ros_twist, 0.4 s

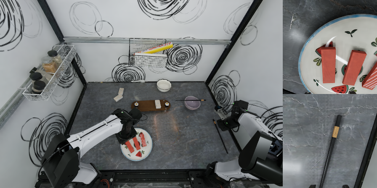R 274 -464 86, 25 -18 -95, 21 -95 23, 30. L 187 138 99, 0 1 -100, 53 -84 -1, 40. Camera -57 67 800, 64 -2 -77, -1 -100 1

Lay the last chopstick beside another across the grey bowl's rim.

right_twist: {linear: {x: -0.025, y: -0.031, z: 0.002}, angular: {x: 0.21, y: 0.08, z: -0.24}}
right_gripper: {position: 0.030}
left_twist: {linear: {x: 0.000, y: -0.001, z: 0.000}, angular: {x: 0.00, y: 0.00, z: 0.00}}
left_gripper: {position: 0.040}
